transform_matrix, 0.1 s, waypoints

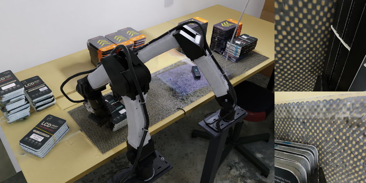R 382 93 25, 19 35 -92, 1 -93 -36, 0. L 276 204 22, 1 -23 -97, 15 -96 23, 0. Camera -434 589 816, 63 -48 -61, -61 -79 -1
right matrix: 0.982 0.014 0.190 0.382 -0.055 -0.935 0.352 0.093 0.183 -0.356 -0.917 0.025; gripper: 0.000
left matrix: 0.989 0.147 0.014 0.276 0.146 -0.961 -0.234 0.204 -0.021 0.234 -0.972 0.022; gripper: 0.000

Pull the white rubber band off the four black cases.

right matrix: 0.982 0.020 0.188 0.381 -0.050 -0.932 0.360 0.095 0.182 -0.363 -0.914 0.026
left matrix: 0.990 0.138 0.016 0.278 0.137 -0.962 -0.237 0.205 -0.018 0.236 -0.971 0.022
